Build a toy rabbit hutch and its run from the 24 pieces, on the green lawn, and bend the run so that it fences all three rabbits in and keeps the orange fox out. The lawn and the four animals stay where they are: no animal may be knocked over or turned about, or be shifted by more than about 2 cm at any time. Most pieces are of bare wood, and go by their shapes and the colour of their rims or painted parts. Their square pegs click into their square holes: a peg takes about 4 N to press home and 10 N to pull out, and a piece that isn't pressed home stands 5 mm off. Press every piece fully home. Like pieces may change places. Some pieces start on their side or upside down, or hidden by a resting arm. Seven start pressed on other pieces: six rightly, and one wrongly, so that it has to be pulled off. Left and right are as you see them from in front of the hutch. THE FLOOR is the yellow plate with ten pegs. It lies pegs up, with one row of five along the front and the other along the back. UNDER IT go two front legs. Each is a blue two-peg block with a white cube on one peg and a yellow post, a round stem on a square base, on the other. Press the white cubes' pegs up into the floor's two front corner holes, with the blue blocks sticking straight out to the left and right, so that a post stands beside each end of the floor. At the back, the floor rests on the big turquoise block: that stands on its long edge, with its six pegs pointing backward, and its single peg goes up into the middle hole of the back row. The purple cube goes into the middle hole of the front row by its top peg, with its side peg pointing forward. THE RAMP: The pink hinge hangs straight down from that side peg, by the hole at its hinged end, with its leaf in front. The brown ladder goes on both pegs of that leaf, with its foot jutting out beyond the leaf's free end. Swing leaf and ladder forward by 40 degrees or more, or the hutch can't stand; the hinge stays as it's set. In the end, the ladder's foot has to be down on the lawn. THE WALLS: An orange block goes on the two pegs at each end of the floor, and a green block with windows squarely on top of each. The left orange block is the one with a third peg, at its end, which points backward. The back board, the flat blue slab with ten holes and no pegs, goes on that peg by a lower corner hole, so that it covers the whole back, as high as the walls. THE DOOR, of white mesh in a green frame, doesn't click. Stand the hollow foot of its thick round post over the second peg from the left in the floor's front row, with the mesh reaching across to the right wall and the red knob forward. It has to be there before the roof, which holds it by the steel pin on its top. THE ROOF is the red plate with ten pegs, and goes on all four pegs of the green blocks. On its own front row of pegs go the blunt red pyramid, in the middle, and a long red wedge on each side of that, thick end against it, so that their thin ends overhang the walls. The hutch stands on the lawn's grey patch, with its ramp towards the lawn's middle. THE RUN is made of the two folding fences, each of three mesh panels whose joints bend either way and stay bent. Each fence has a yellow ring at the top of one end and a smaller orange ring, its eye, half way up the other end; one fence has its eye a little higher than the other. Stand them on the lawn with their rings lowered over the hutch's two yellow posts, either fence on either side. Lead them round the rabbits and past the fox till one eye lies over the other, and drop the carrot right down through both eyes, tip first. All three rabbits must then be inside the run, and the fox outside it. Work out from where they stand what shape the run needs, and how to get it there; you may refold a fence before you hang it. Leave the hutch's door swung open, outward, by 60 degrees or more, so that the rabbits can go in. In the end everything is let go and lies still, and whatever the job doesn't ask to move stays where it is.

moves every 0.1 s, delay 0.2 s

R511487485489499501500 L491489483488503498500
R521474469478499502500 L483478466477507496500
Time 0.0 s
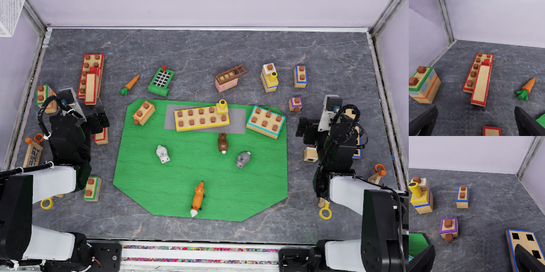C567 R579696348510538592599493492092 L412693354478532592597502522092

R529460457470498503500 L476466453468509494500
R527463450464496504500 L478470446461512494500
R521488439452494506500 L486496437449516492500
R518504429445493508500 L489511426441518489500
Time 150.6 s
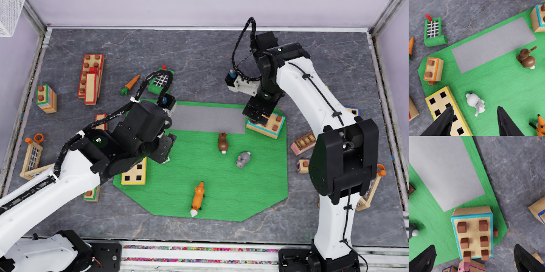C567 R535698351495600504546498589090 L466679324519583552590506457052

R507510495497496495500 L426491477489495501500
R508508495497498495500 L428491478490496500500
R508508495497498495500 L431490480490497499500
R507508495497499495500 L430485485493496498500
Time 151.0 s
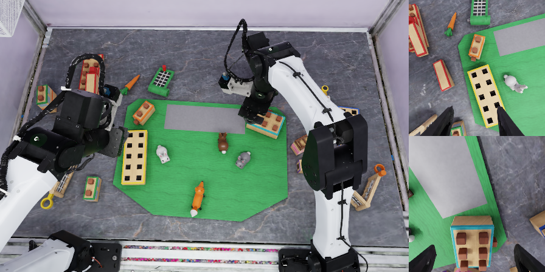C567 R535700351496600503543499590090 L438675323509587548596505473052

R507508495497499495500 L430480489496495498500
R506507495497499496500 L433483491497494498500
R505505495498499497500 L437488492496493497500
R504503496 L451495493496496496500
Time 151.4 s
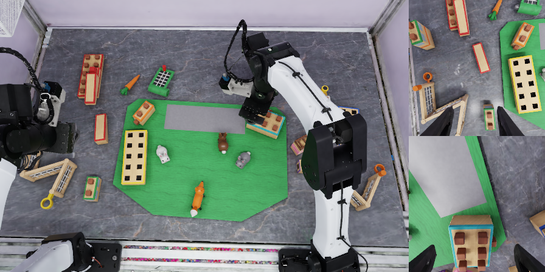C567 R536701351499600502542498591090 L409670322500589545600504491052

R502502497 L463498494497497495500
R501500498 L485499496498502496500
L499497498500504497500
L508494499501505497500
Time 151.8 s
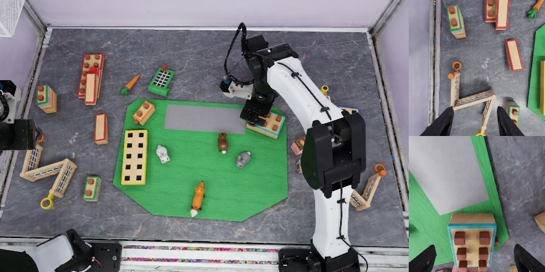C567 R537702350501600501541499591090 L391671321497592540600502503052

L509493500501505497500
L508493499501504497500
R499498500 L507493500501503498500
R499498500 L506495499501503498500
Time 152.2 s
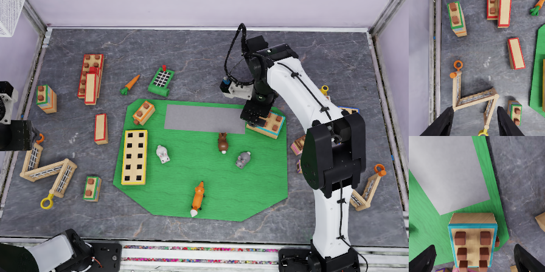C567 R537702350501600500541499591090 L392671321499592540600501500052

R499498500 L504498499
R499498500 L503498499
R499498501
R499497501
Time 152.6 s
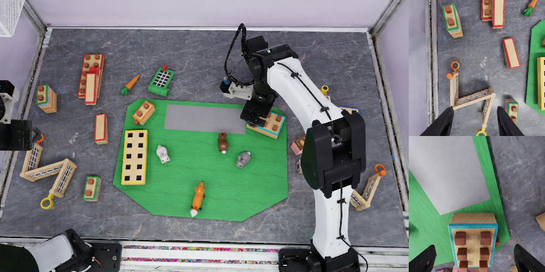C567 R537702350501600500541499591090 L393670320502591540600499498052

R499498501
R499498501
R499498501
R499498501
R499497501
R499498501
R499498501
R499498501
R499498501
R499498501
R499498501
R499498501
R500498501
R500498501
R500498501
R500498501
R499498501
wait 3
R498505502
R496512503501500501500
R497522502
R498532498499500500500
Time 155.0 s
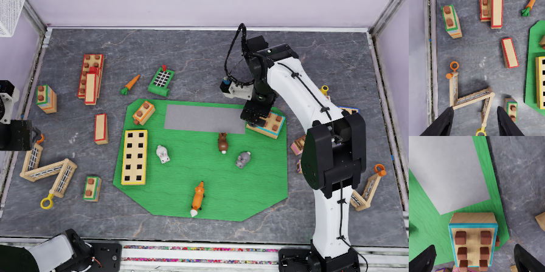C567 R537702350501600501541499591090 L394670320502591541600499497052

R499533495
R498528497
R498522499
R498518497
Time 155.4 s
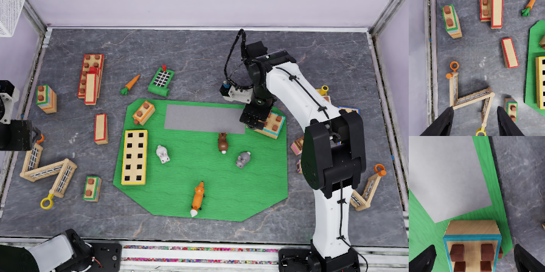C567 R537707350500600502541498591090 L394670320502591541600499497052

R499517496497500500500
R499516495496500499500
R500516494496500499500
R500516493496500499500
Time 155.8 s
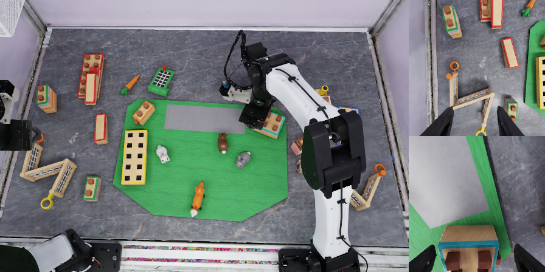C567 R536708351499600504541497591090 L394670320502591541600499497052

R500516494496500499500
R500513495496500499500
R500509498
R500505499
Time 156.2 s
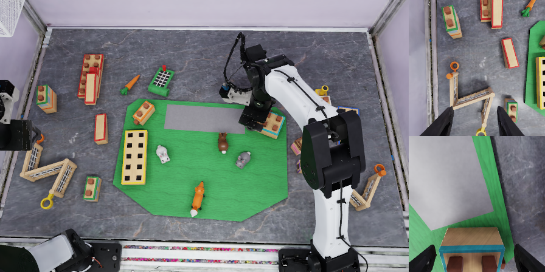C567 R536711350500600501541499591090 L393670320502591541600499497052

hold
hold
hold
R500499500500500500460
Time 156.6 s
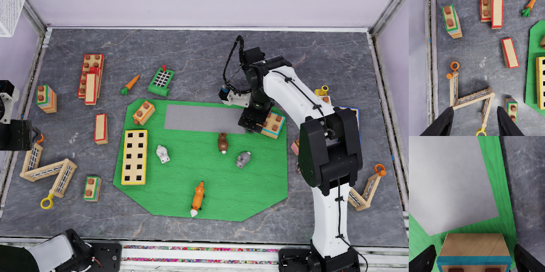C567 R536712350500600500541500591090 L393670320502591541600499497052

R500499500500500500460
R500499500500500500460
R500499500500500500460
R500499500500500500460
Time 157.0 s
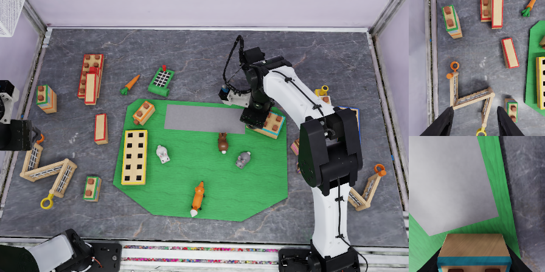C567 R536712350500600500541500591063 L393670320502591541600499497052

R500499500500500500460
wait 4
R502487495498501499490 L518497499500515508500
R504475489495501498490 L535494498501531516500
R496459487493519504490 L557491496502547524500
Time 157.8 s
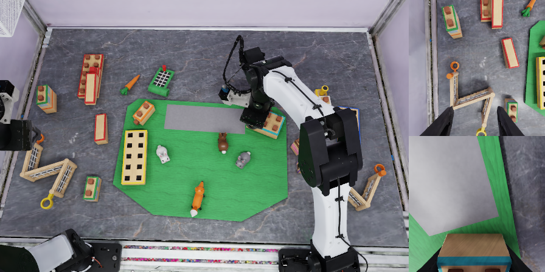C567 R536712349500600500541500591063 L393670320502591541600500497052

R487448488493536510490 L569492494502556529500
R480445487490554516490 L572494494503558531500
R476443486487564519490 L571495495504558532500
R473443484481572520490 L571495496507557532500
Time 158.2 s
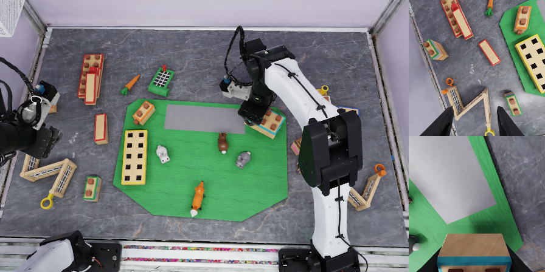C567 R532702348493600494562509578063 L416663319503588548580527446052

R472441484477576521490 L573494499510556531500
R475444483472575520490 L576492501514556530500
R477447483468572519490 L579489503517557528500
R477451483464568517490 L582487505520557527500
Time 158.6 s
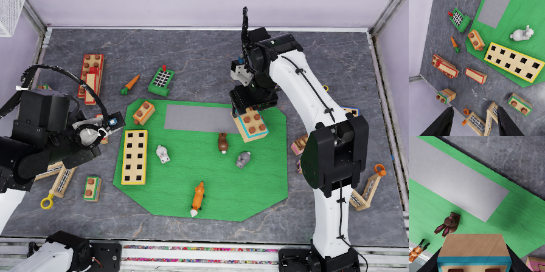C567 R524690344469594488593533517063 L442659316512583554521551417052

R476453484461565516490 L586483506523557526500
R477459485460560515490 L586480506526555524500
R479463486460555514490 L586479505528553522500
R483473489464547513490 L576482504525544517500
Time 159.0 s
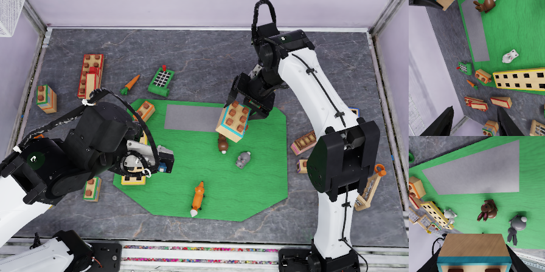C567 R517682340449585484580539454063 L466657314526578557465563431052

R485480495469540512490 L568485503522537512500
R489493496476531509490 L553493507516525507500
R492502495481523508490 L542500511512518504500
R495499498489515507490 L534509516508511502500
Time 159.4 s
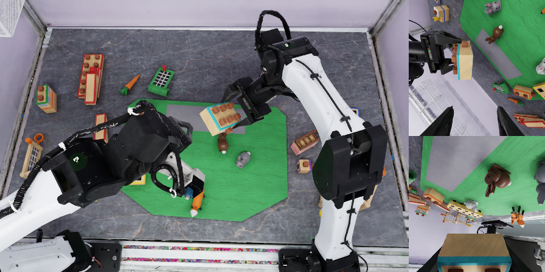C567 R512680336433572481543516411063 L491652313543569558430566473052

R496491502497509506490 L530516519505507500500
R497484506502505506490 L525525519502504501500
R499483504504503505490 L521533518499503503500
R500484502504502505490 L514530512498503503500
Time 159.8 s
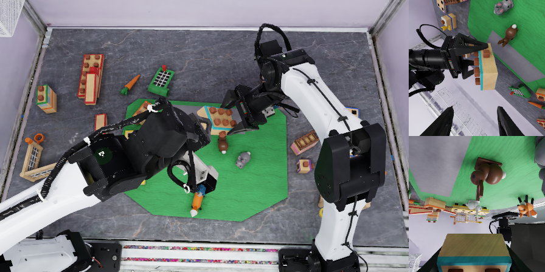C567 R510684334430568480532505405063 L499654318546566560427567483052

R501484502504501504490 L509521506498502502500
R501486501504501504490 L506513500498503501500
R501492501502500502490 L506509499
R500497500 L505510499
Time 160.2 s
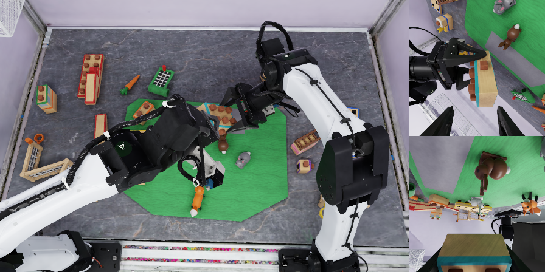C567 R510681335428567483530508405063 L501660321545567559426565483052

L505510499
R500502500 L504510500
R500502500 L502509500
R500502500 L501506499
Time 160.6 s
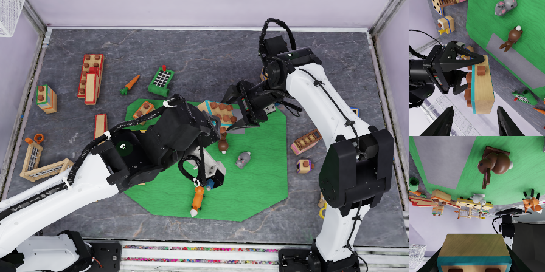C567 R511679335427566484530510405063 L502660321546567558426565484052

R500502500 L500503499
R500502500
R500502500
R500502501
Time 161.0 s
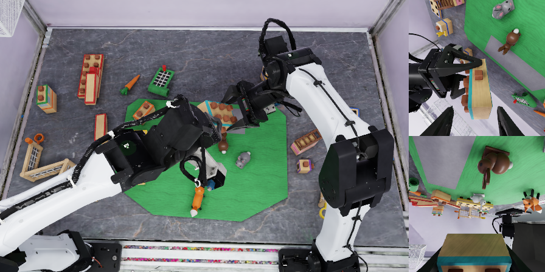C567 R511679335427566484530510405063 L503662321546568557425564483052

R500502501
R500502501
R500503501
R500503501
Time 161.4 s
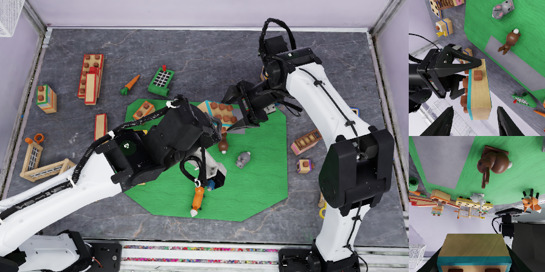C567 R511679335427566484530510405063 L502662321546568557425564483052

R500502501
hold
hold
hold
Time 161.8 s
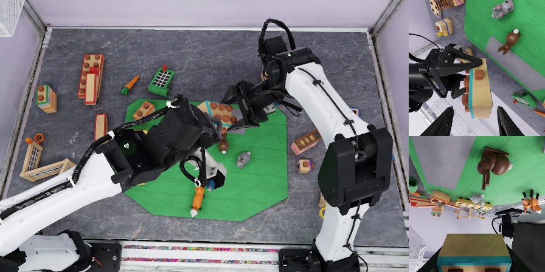C567 R511679335427566483530509405063 L502662321546568557425564483052

L505500506502499496500
L511500513504499493500
L514505517504499493500
L515508521503498493500
L514515521501499496500
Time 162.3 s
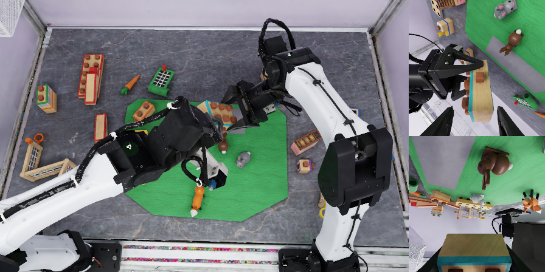C567 R510679335427566483530509405063 L504663322547567558426566484052

L514520521500499498500
L512517518
L510512515
L507501510
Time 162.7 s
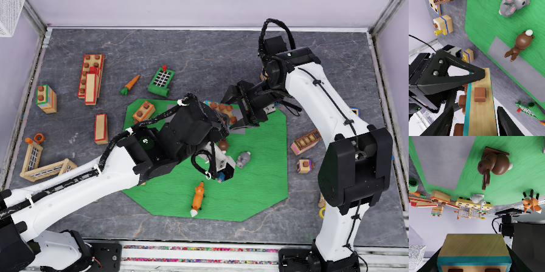C567 R511679335427566483530509405063 L508672328546567558427566482052

L504496506
L502495504
L502495503
L501496503
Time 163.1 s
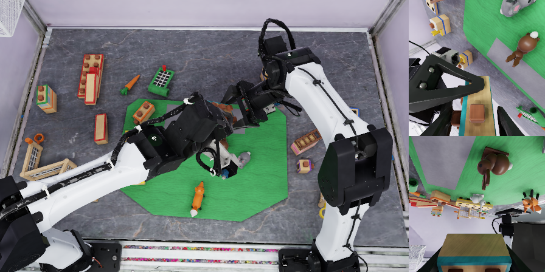C567 R511679335427566483530509405063 L510673330547566558428567482052

L501496503
L501496502
L501497502
L501497501
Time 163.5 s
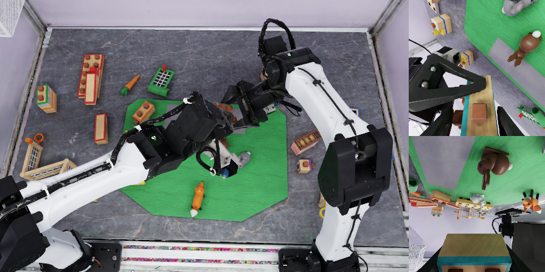C567 R511679335427566483530509405063 L510673331548565559428568483052

L501497501
L501498501
L501497501
L501498501
L501498501
L501498501
L500498501
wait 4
L500500500500500500460
L500500499500500500460
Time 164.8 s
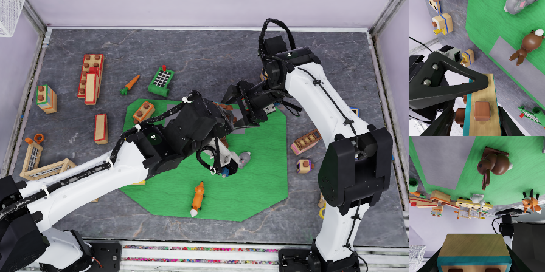C567 R511679335427566483530509405063 L510672331548565559429568483052

L501498500500500500460
L501498500500500500460
L501498500500500500460
hold
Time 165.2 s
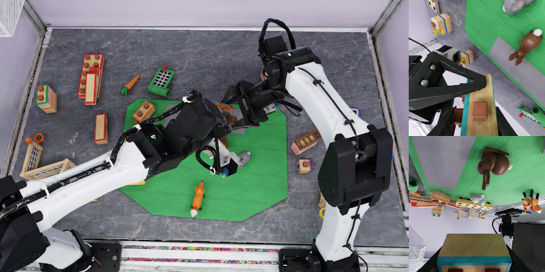C567 R511679335427566483530509405063 L510673331548565559428568483043

hold
hold
hold
hold
hold
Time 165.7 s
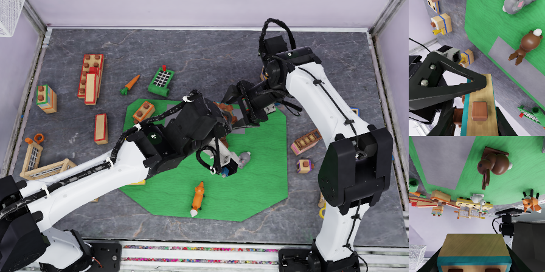C567 R511679335427566483530509405063 L510673331548566559428567483043

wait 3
R500501500501500500514
R500501500501500500514
R500501500501500500513
hold
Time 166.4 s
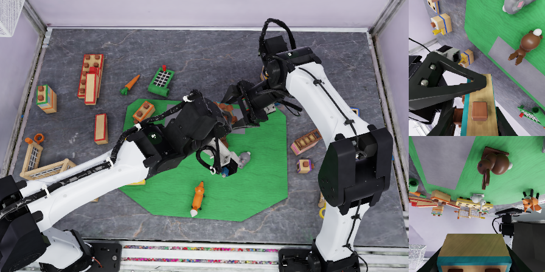C567 R511679335427566484530510405075 L510672331548565559428568483043

L499502499
R501501498 L499502499
R505498497498500499500 L499502499
R509494497 L499502500
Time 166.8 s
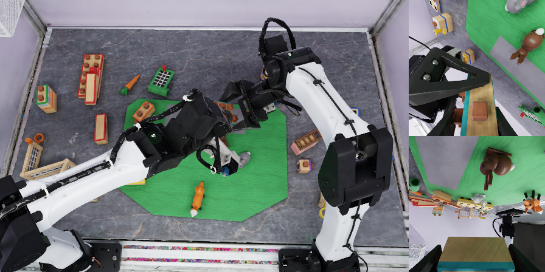C567 R511679336427566484530510405076 L510672331548565559428568483043

R513488496497500499500 L499502500
R517483498 L499502500
R521476505501499501500 L503501499486501490490
R523473509504498501500 L506499497472502479490
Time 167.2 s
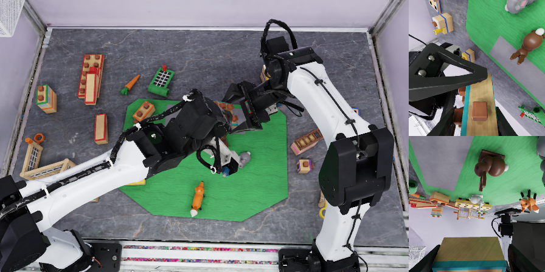C567 R513678335427566483529508405076 L510672331548565559428568483043

R534481506516492499500 L505502502456501468490
R543494499525488495500 L504504505445499462490
R563503488539479487500 L500512508439497460490
R578501483551472481500 L497517509435496461490
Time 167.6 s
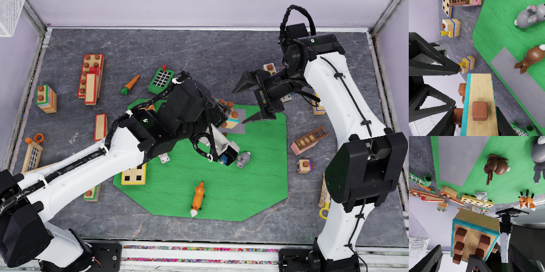C567 R521672338427568489531518407076 L510672335559567544443574463043

R586496484556468477500 L494521512436495463490
R587496486555466473500 L493519516437495464490
R585499487548465468500 L493520519445495466490
R584502487542464464500 L493520524453496468490
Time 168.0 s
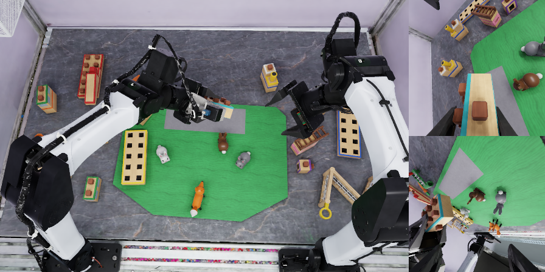C567 R548671329444582511558548434076 L505683347580560510477546414043

R585501488536464461500 L494523520465498474490
R585500488531465458500 L495525517473499479490
R580498489524469459500 L499520506483501485490
R575497490518473460500 L502515498489503489490
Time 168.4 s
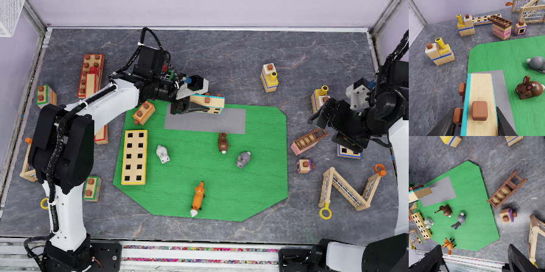C567 R571670322466590528584542467076 L501695355589545499493512401043

R563497493512480467500 L504508495495504492490
R553498495508485473500 L503507493497504494490
R533498499505490482500 L501506492497504495490
R518498502503493489500 L501505491496504496490
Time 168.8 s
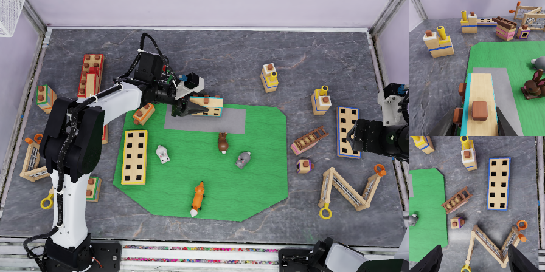C567 R593670316492592538599513490076 L501702357592538496495503400043

R507498504502495494500 L500504490495504496490
R504498505502497497500 L500504490495504497490
R503498505502498498500 L500504490496504497490
R503498505502499498500 L500503490496503497490
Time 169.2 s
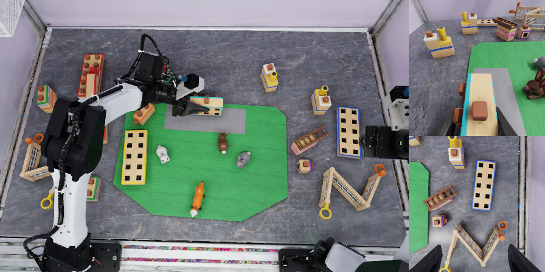C567 R598670315499592539600502497076 L502702358593537496495503400043

R502499504 L499503491496503497490
R502499503 L499503493497502498490
R501500502 L499502496
L499502498
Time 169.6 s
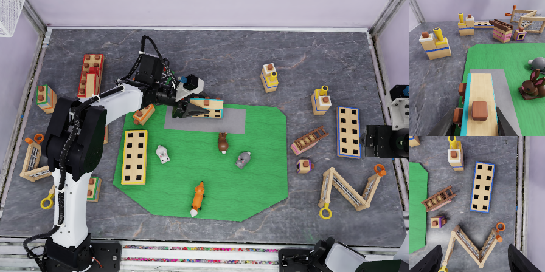C567 R599669316500591540600501497076 L502703356593535493492501400043

L499501499
hold
hold
hold
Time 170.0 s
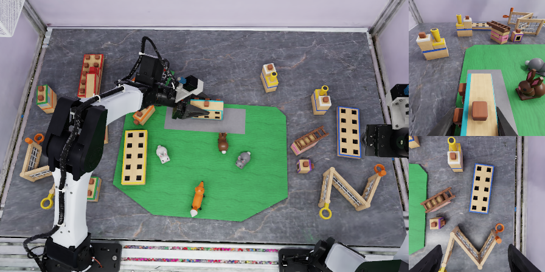C567 R599669316501591541600500498076 L502703355594534492492500400043

hold
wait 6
L499500501500500501522
L499500501500500501522
L500500501500500500520
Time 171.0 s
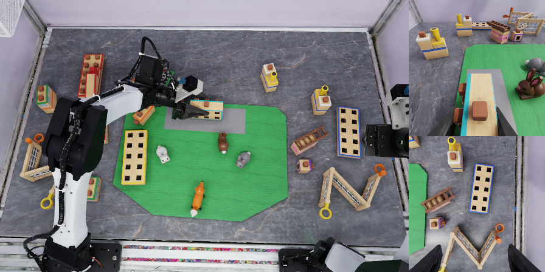C567 R599669316501591541600500498076 L502703355594534492492499400043

hold
L500499502
L501499502
R491502517502500500500 L492492498498500501500
R482505534504501499500 L484485494495501502500
R467510555506498499496 L479473497498500501500
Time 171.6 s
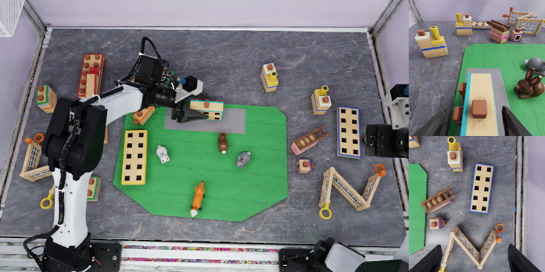C567 R599669316501591541600500497076 L501704355593534492492498400063

R459513566507497499500 L479460501502500499500
R455514569506497500494 L477454499504498500500
R453513570506497500500 L476452497505496501500
R454508571507497500495 L458463489499485509500
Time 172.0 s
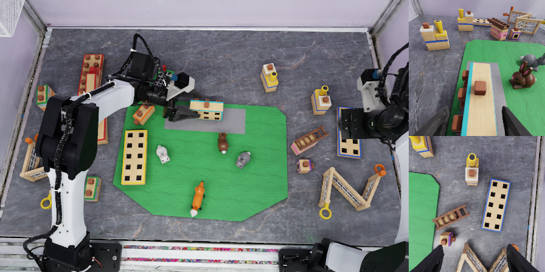C567 R585677333497591541600500507071 L494700356593537492494494400063

R453505573509497499500 L441478481492474518500
R453505573509496500495 L425488471486465523500
R452507572508496500500 L418489469484462525500
R454506571508496501500 L416489463481461524500
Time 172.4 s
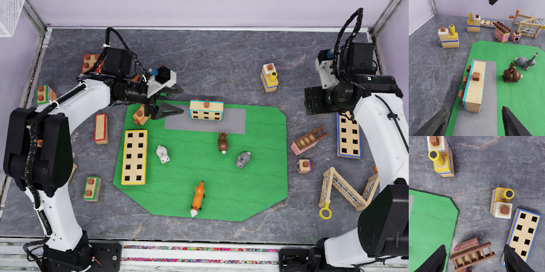C567 R569684353493591541599500515066 L478690351588547508514492401063

R454506569509497501500 L416492459479460523500
R460503560508497502500 L417495453477460521500
R465501553508498502500 L418497450475460520500
R477503539506499502495 L418495451477459519500
